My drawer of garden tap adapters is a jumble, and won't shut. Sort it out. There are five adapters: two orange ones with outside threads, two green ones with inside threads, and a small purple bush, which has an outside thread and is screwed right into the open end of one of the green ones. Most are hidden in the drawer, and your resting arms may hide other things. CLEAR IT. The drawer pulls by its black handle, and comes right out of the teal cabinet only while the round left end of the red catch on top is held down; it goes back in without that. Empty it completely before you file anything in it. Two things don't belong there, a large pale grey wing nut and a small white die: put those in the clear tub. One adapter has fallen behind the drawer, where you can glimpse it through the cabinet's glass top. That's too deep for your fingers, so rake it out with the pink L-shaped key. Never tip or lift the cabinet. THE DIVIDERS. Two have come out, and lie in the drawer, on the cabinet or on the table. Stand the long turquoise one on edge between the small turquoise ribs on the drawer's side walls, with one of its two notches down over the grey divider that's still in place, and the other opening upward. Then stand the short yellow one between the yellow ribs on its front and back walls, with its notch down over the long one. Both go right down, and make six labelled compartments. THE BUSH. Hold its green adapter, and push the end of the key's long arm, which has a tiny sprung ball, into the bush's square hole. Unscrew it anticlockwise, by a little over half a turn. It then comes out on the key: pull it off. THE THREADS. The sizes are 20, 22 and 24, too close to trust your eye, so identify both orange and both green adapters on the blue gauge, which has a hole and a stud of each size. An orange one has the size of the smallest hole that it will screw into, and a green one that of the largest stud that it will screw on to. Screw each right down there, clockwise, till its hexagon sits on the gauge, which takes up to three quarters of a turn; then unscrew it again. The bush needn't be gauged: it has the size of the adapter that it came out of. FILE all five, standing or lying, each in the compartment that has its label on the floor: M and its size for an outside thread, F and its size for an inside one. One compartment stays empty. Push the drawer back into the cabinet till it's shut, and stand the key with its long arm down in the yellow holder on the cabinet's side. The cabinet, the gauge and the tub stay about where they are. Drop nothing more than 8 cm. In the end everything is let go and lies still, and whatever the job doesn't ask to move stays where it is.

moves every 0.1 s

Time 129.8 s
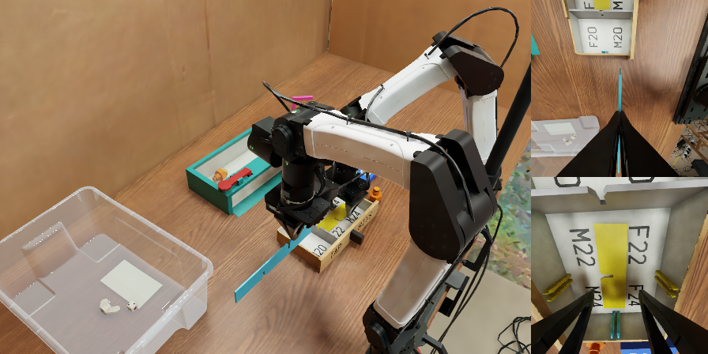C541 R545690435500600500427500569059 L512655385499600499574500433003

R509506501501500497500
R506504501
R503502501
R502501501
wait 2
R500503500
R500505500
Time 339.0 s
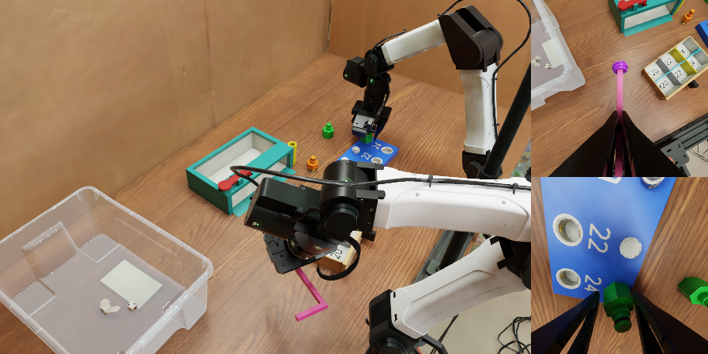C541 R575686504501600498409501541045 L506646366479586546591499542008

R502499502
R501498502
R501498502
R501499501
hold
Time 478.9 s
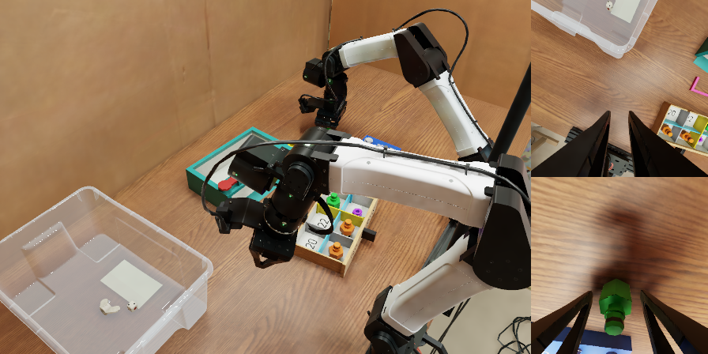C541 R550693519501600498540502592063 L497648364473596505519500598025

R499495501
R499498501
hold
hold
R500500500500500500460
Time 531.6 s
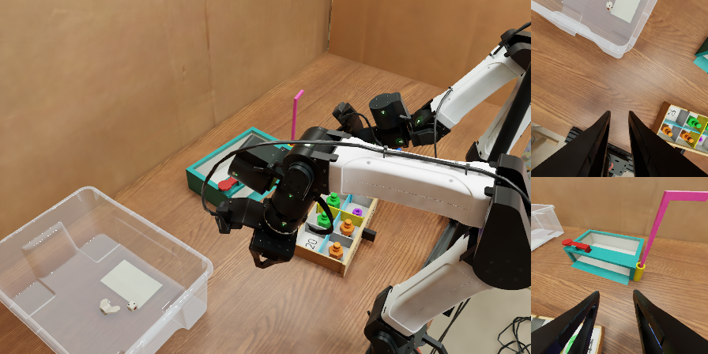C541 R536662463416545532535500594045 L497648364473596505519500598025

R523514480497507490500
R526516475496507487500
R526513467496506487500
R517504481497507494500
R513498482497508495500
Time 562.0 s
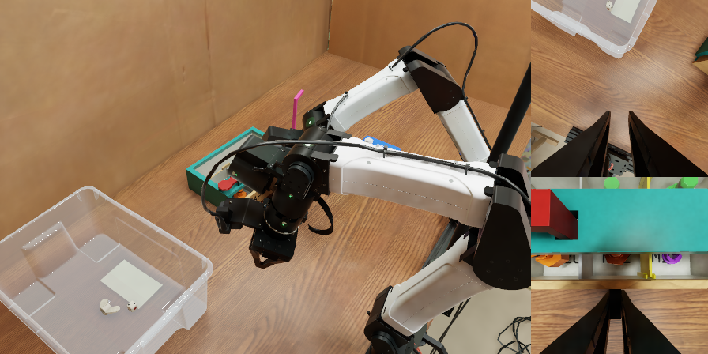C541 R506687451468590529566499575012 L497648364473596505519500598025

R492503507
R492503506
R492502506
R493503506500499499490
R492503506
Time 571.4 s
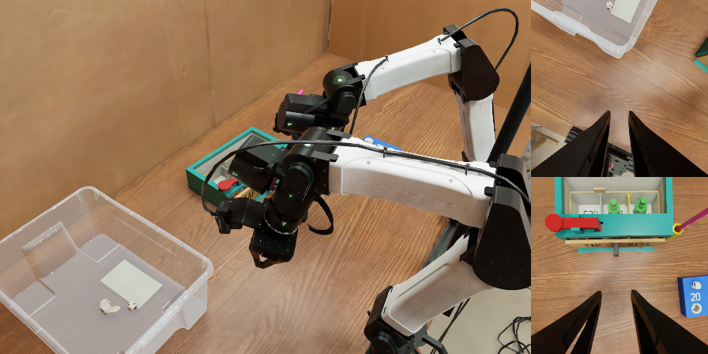C541 R517660442471591529567497574039 L497648364473596505519500598025

hold
hold
hold
hold
hold
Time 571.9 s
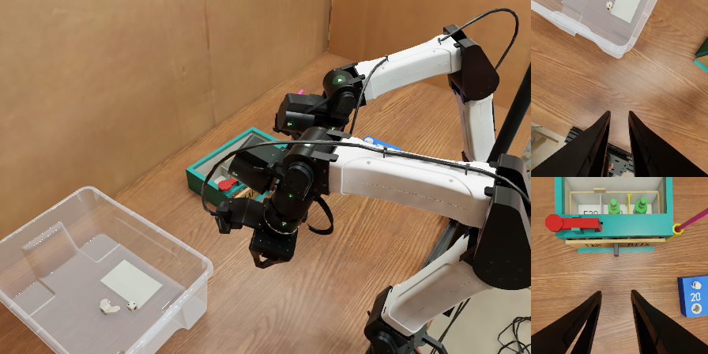C541 R517660442471591529567498574039 L497648364473596505519500598025

hold
hold
hold
hold
hold
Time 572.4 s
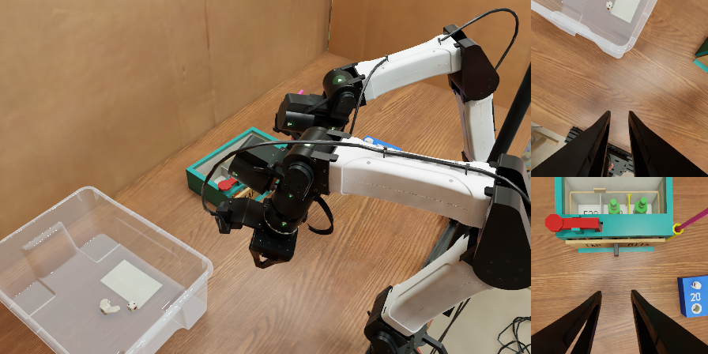C541 R517660442471591529567498574039 L497648364473596505519500598025

done
